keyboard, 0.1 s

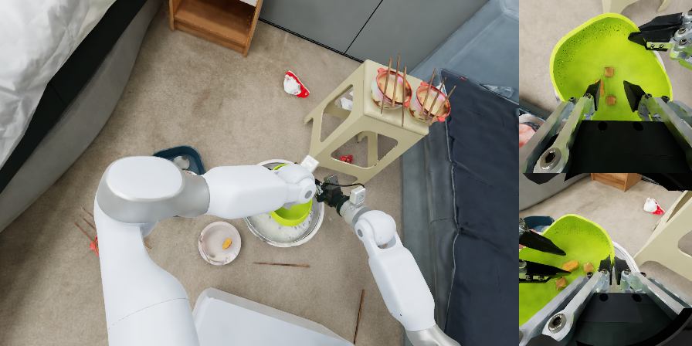R 397 798 328, -33 64 69, 90 0 43, 9. L 323 801 288, 33 90 28, 79 -10 -61, 42. Camera 1025, 24 90 38, 97 -26 0

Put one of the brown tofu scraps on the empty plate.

R> x9 L> d4 f9 w6 i1
